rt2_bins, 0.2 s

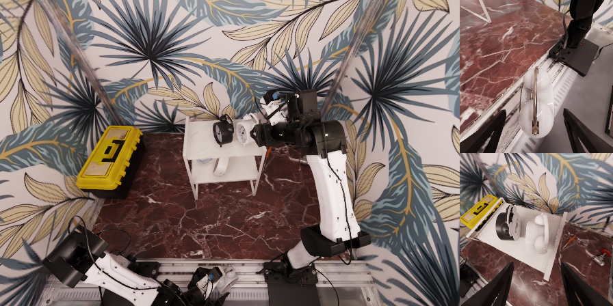R 344 -175 439, 65 43 -62, 47 -88 -12, 68. L -40 -32 76, 42 -65 -63, -78 -61 11, 84. Camera -104 -67 889, 62 -1 -78, 0 -100 1

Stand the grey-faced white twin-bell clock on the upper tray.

0 129 128 129 128 128 128 62 130 124 124 129 128 128 17
